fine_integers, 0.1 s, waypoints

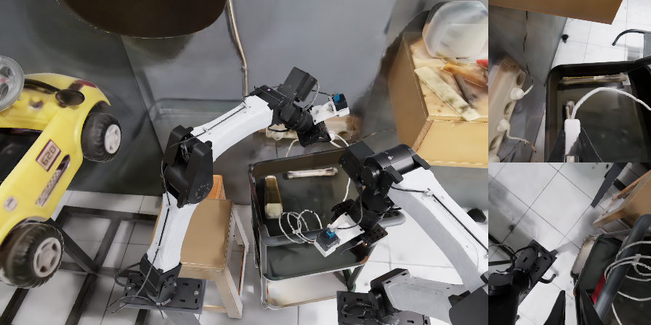R 78 -148 181, -25 31 -92, 77 64 1, 17. L 389 -130 186, 19 -67 -71, -97 -24 -3, 13. Camera -247 -16 887, 60 11 -79, 10 -99 -6
7847,-14789,18121,-11727,-25014,-2532,1651,38861,-13004,18636,20014,-15946,8460,1261

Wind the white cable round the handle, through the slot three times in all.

7275,-15074,18188,-11726,-24866,-2309,1670,38106,-9964,14777,20652,-15986,8621,0
